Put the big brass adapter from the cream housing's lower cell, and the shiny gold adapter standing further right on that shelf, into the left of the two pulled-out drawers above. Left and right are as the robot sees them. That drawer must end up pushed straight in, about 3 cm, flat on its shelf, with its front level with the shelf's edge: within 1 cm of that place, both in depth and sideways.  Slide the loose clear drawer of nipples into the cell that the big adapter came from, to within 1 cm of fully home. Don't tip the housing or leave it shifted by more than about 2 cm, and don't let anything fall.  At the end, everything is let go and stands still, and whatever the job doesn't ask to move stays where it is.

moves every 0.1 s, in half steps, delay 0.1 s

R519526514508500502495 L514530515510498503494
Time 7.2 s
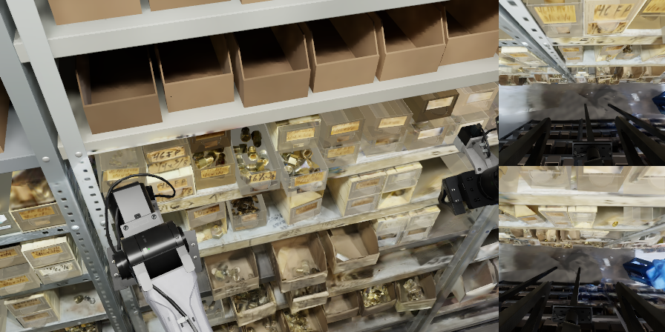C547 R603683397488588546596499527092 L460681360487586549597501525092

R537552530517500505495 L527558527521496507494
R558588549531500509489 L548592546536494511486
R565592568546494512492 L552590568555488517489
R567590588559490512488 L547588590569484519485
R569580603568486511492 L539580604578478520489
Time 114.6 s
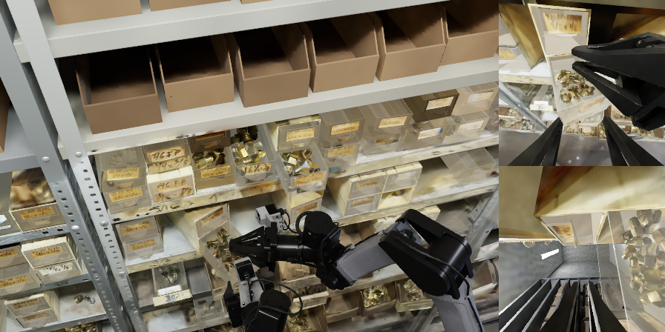C547 R493723390401503512502600493021 L497738383476534591596493528059

R629444517513576498513 L441528473489474515500
R615442521515568500507 L443526474490474514500
R585448524514554502506 L446522477490476514500
R568458523511544504500 L452518481491476514500
R545462522511532504500 L453516481491478514500
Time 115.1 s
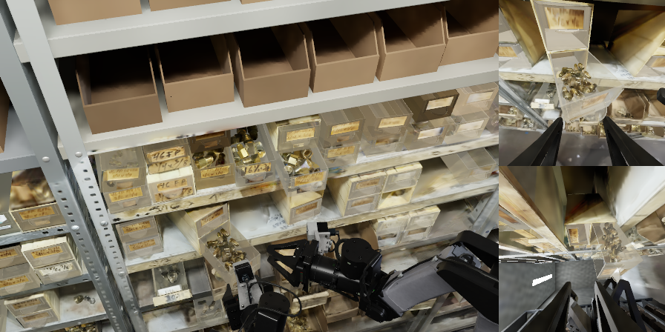C547 R511720388410509543507600494036 L496739382475535590595493529059

R534464519511522505500 L455516482491478514500
R526462517510516507500 L461516484492482512500
R523458513512512508500 L469516484493486510500
R522458511512510508500 L484510491496492507500
R520456510512510510500
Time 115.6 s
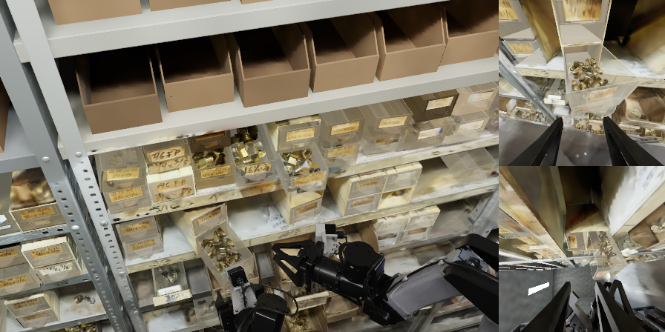C547 R513720389413510548508599493036 L488743378462538585592502540059

R516460509510508509500 L514486510505504497500
R512472510508506507500 L517486512506506495500
R506482506506504506500 L517486512506506495500
R503488503505502504500 L515486511506506495500
R501490503 L515486511506506495500
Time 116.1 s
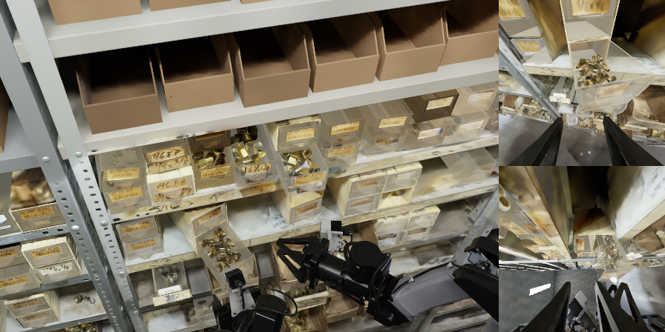C547 R515716390415506552505600497036 L488743378461538584591503541058

R499494502 L515486511506506495500
L515486511506506495500
L514486510506504495500
L510486509506504495500
L505490506
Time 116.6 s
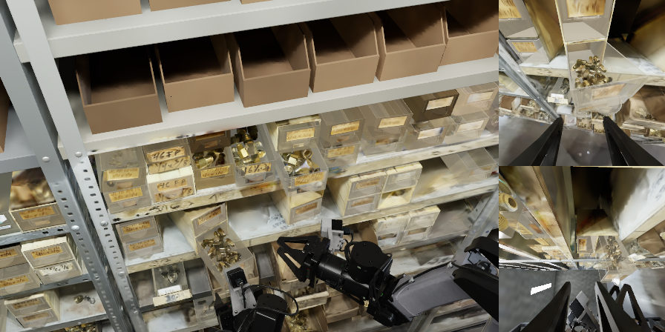C547 R515715390415504552504600499036 L489742379463537585592501539058

L501494503
hold
hold
hold
hold
hold
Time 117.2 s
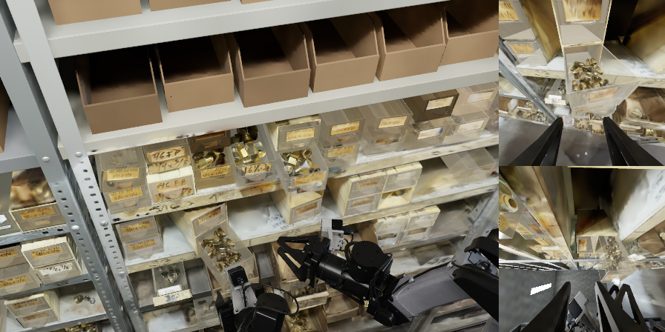C547 R515715390415504552504600499036 L490742379465537586592500538058

hold
hold
hold
hold
L516504497501494503524
L531504493503490503524
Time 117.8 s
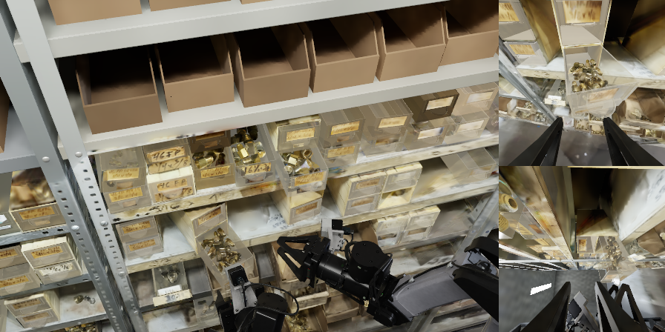C547 R515715390415504552504600499036 L490741379465536586592499538069

L537504501507476504520
L525508506506460506508
L505514504504456508507
L488518492501458509500
L475522480496468511500
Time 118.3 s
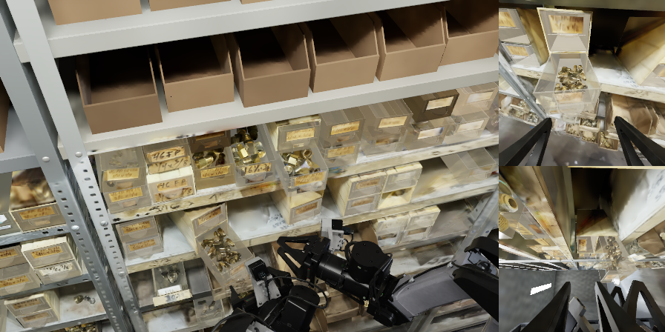C547 R515715390415504552504600499036 L500738384456530585587492548091

L474526477491478514500
L477524478490486514500
L483524482490490514500
L486522485490492514500
L488522486490494512500
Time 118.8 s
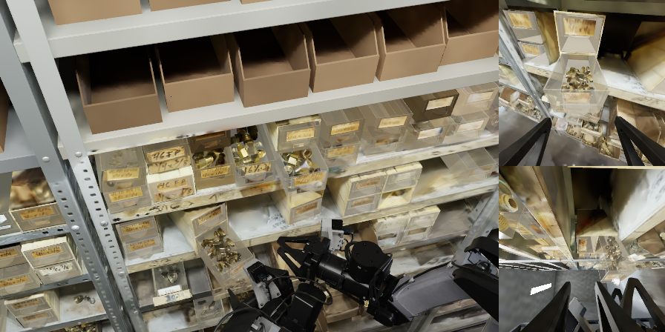C547 R515715390415504552504600499036 L498739382449529581583493555091

L491518487491496510500
L494512492494496506500
L495506494496498505500
L499504497
hold
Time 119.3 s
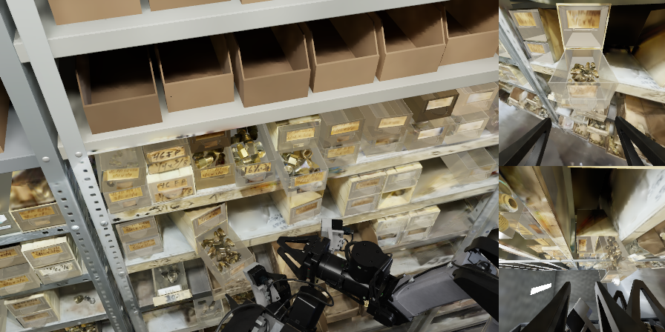C547 R515715390415504552504600499036 L497741381446529579582499557091

hold
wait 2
L491500516
L482502530498502499500
L477498541497502497500
L479492548496504492500
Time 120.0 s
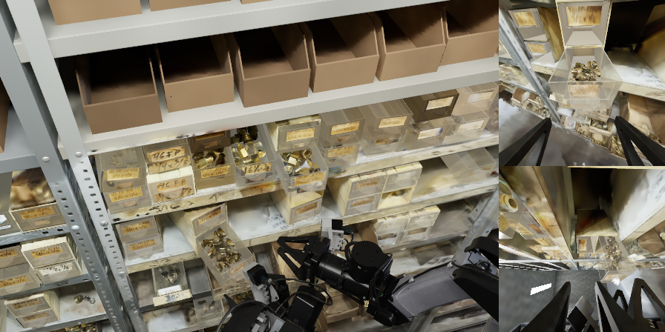C547 R515715390415504552504600499036 L494743382444530577581502558091

L485490550497506489500
L487494548495508490500
L486496540494506492500
L486498533494506494500
L493502521493506496500
